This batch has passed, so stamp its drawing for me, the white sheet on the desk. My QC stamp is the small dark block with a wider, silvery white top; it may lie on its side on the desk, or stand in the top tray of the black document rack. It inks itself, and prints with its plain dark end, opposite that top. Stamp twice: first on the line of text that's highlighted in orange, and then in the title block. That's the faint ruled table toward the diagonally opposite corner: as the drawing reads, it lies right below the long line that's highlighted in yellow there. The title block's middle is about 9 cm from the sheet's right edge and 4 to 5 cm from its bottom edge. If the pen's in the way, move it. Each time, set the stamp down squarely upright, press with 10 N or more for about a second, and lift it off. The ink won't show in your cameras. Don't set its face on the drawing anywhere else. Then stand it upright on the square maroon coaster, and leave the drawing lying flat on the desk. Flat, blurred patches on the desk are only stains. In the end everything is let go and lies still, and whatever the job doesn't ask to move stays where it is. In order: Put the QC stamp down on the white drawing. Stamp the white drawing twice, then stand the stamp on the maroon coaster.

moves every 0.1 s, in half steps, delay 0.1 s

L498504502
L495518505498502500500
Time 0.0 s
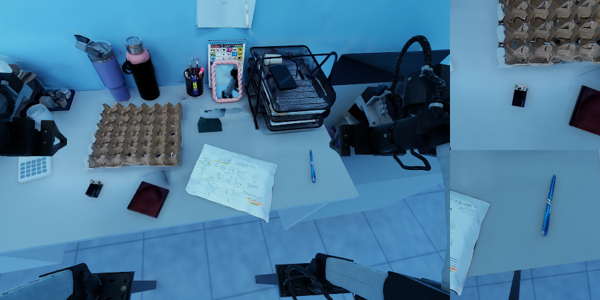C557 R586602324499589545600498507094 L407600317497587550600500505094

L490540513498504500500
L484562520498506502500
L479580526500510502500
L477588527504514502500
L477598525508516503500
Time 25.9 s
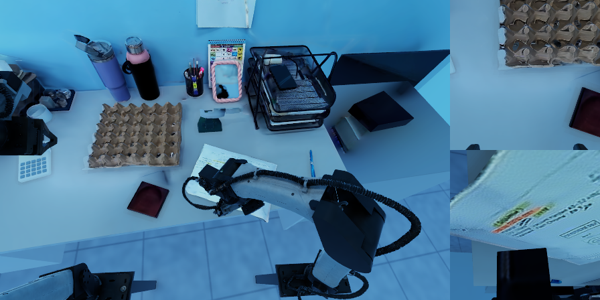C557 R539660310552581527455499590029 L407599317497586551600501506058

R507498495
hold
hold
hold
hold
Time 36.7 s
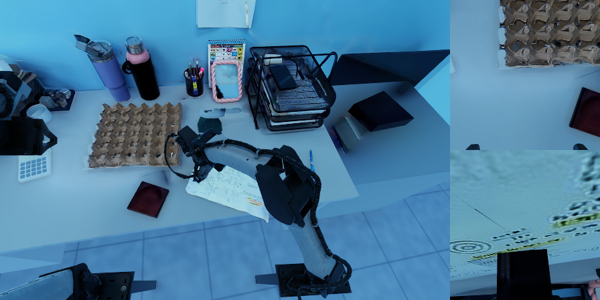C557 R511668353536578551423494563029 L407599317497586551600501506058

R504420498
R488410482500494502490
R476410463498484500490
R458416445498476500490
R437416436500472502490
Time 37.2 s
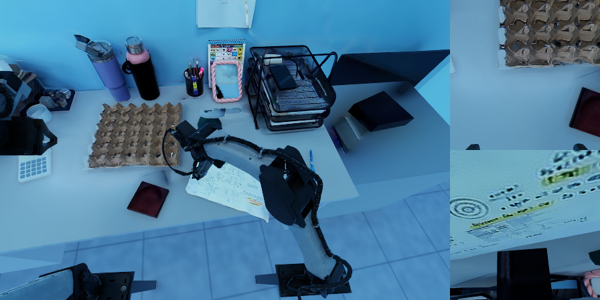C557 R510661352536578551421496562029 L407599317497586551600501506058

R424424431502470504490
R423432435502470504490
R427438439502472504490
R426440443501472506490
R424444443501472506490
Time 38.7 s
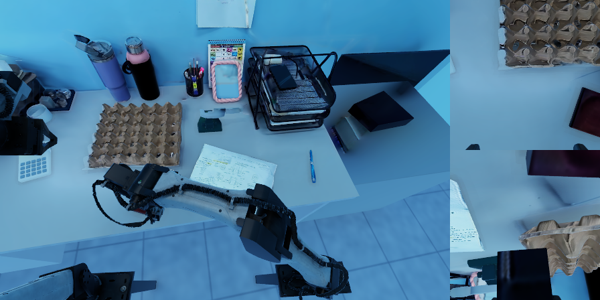C557 R465653323504576564401495512029 L407599317497586551600501506058

R418518440494470501490
R439514453494476501490
R447516457494478501490
R450516464494480503490
R448516466493480505490
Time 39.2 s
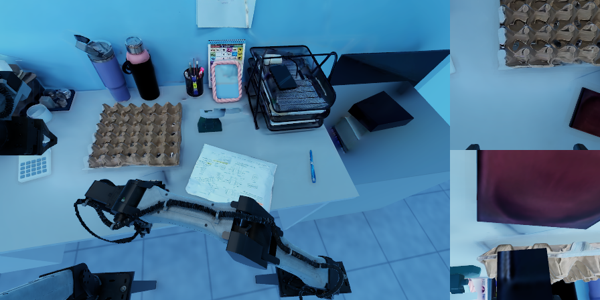C557 R455657316497577564400497498029 L407599317497586551600501506058

R448516464493482505490
R457516469495486507490
R465514474495490507490
R474516479495492507490
R482520480493494505490
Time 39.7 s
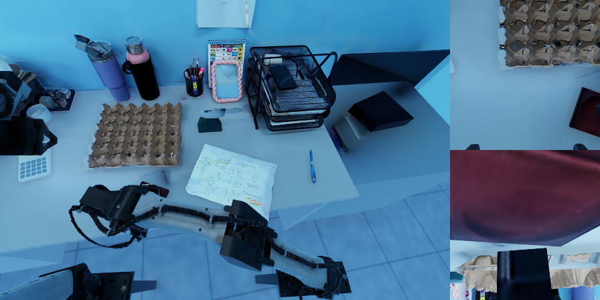C557 R450659314492577564400497492029 L407599317497586551600501506058

R484526480494494503490
R484526480494494503490
R484526480494494503490
R486524478494494503490
R486520480494494503490
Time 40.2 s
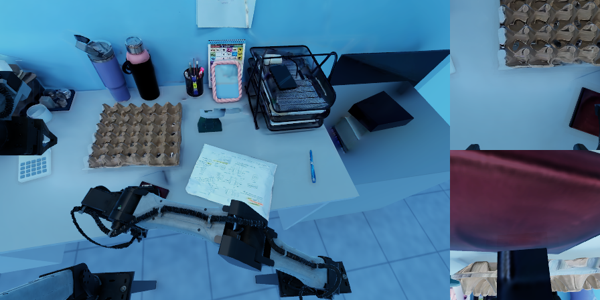C557 R450662314492577564400496491029 L407599317497586551600501506058

R486516480494494503490
R484510480493494505490
R486510480494496503490
R486510478494496503490
R488506480496496504490
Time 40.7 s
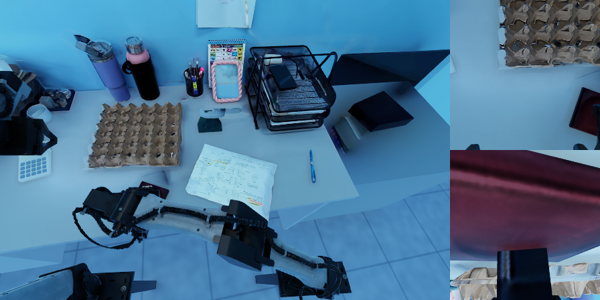C557 R449663313491577563401496491029 L407599317497586551600501506058

R490506485
R495504491
hold
hold
hold
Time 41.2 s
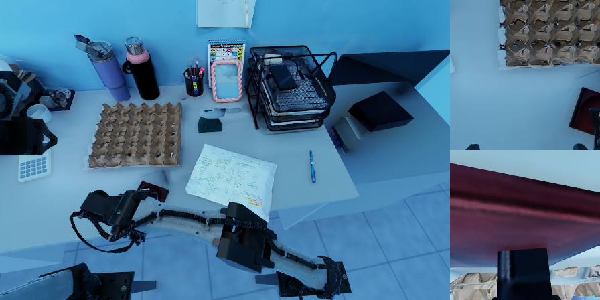C557 R448664311489578562401494489029 L407599317497586551600501506058

hold
hold
hold
hold
hold
hold
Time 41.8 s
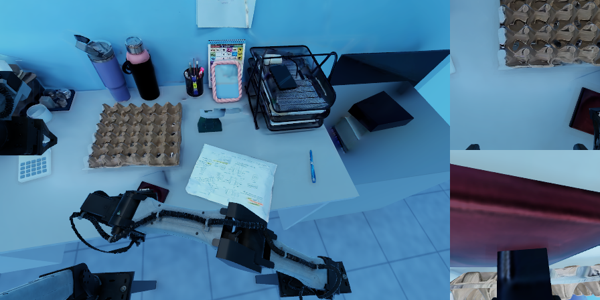C557 R448664311489577563401494489029 L407599317497586551600501506058

hold
R504504500
R504508500
R502508500498500498530
R502506498498500498530
R502506500498500498525
R500498504
R499496506
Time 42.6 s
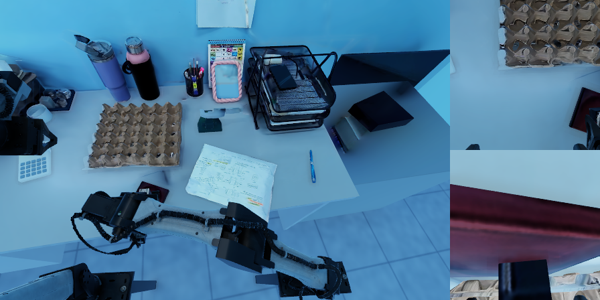C557 R448665310488579560401494488057 L407599317497586551600501506058

R499494506
R500482496
R502470486
R505452474
R505432460
R506416450
R508402449505502505500
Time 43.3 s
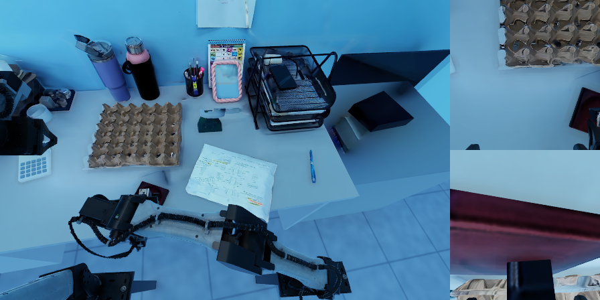C557 R449664307490580559401497488057 L407599317497586551600501506058

R506406466505502507500
R506412487507504511500
R506420501507504511500
R504426504507504511500
R504430504507504511500
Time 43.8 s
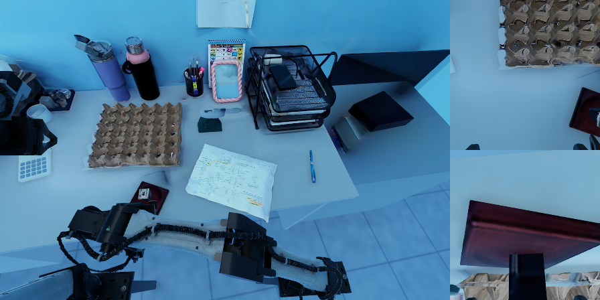C557 R449661301492581558401499488057 L407599317497586551600501506058

R502430504507504511500
R498434504507502511500
R496450504505502511500
R498476502504500504500
hold
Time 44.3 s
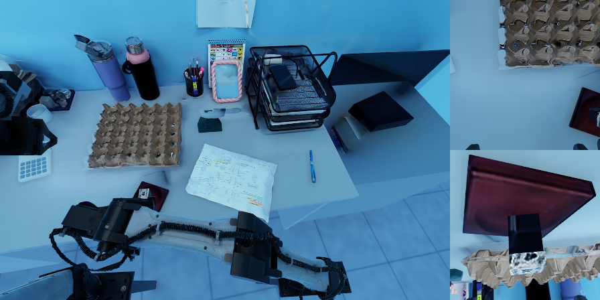C557 R449651302488578561401494489057 L407599317497586551600501506058

R500514498
R498514498
R498514498
R498514498
R498514498
R498512498
R498512498
R498512498
R498512500
R500512500
R500514500
R500512500
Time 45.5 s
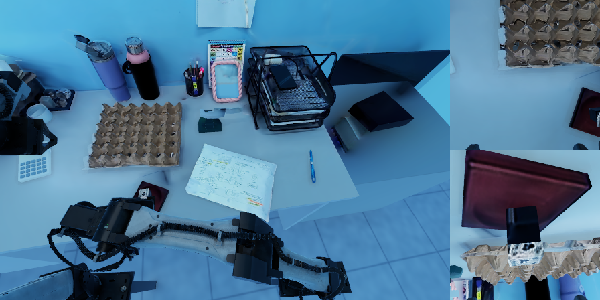C557 R449650301488578561401493489057 L407599317497586551600501506058

R500510500
R500504500
hold
hold
hold
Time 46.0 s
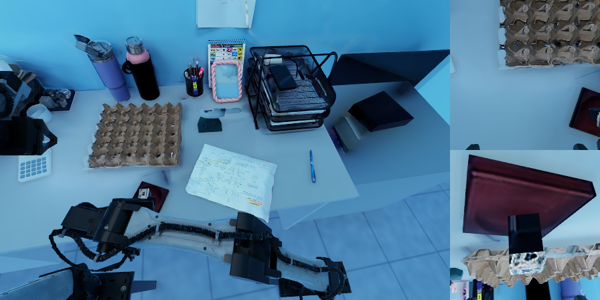C557 R449652301489578561401495489057 L407599317497586551600501506058

hold
hold
hold
hold
hold
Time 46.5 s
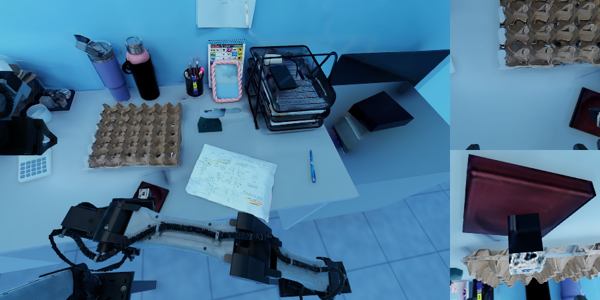C557 R449652301489578561401494489057 L407599317497586551600501506058

hold
hold
hold
hold
hold
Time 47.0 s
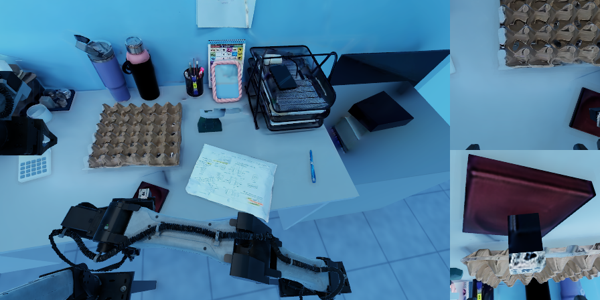C557 R449652301489578561401494489057 L407599317497586551600501506058

done
